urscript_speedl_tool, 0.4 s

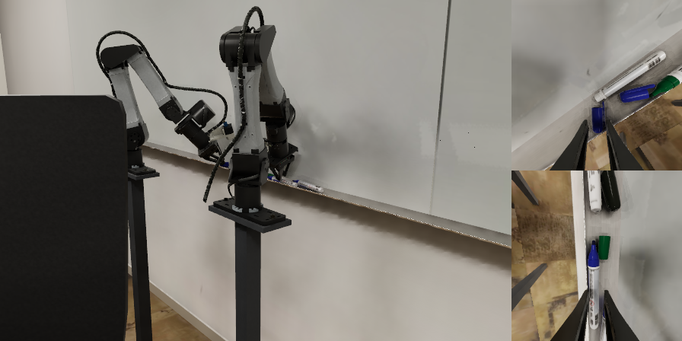R 76 302 1287, 12 88 47, 72 -40 57, 22. L -123 305 1528, 62 72 31, 14 29 -95, 26. Camera 330, 0 22 98, 100 0 0

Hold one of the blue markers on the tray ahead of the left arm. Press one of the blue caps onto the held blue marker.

speedl(in_tool([0.003, 0.009, 0.029, 0.07, -0.03, -0.01]), a=5) # right
rq_move(198) # right
speedl(in_tool([-0.016, 0.005, 0.014, -0.01, -0.07, 0.02]), a=5) # left
rq_move(187) # left
